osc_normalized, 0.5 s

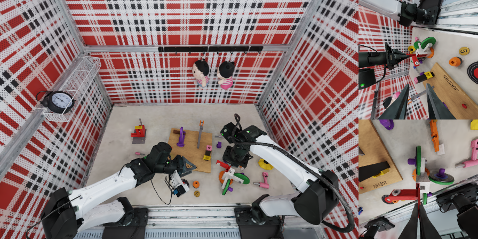R 191 -193 163, 1 0 -100, -49 -87 0, 4. L 151 3 203, 9 -87 -48, -14 47 -87, 35. Camera -126 56 880, 64 0 -77, -1 -100 0

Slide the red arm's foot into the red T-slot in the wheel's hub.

[0.004, 0.012, -0.033, 0.004, 0.000, -0.003, 1.00, 0.000, 0.000, 0.000, 0.000, 0.000, 0.000, 0.26]
